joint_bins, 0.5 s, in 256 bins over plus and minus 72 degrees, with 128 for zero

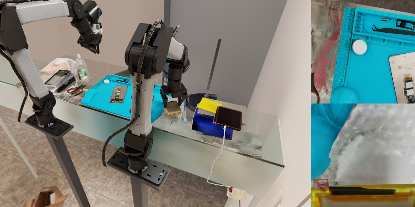R joints 2 102 71 -59 0 -39, 316 -219 65, 0 1 -100, 66 -75 0, 64. L joints -7 85 83 -65 -9 -20, 342 213 223, 42 11 -90, 25 -97 0, 13. Camera -332 -470 591, 71 37 -60, 47 -88 1

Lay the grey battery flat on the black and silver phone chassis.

135 129 129 127 128 138 159 128 128 128 128 128 128 37
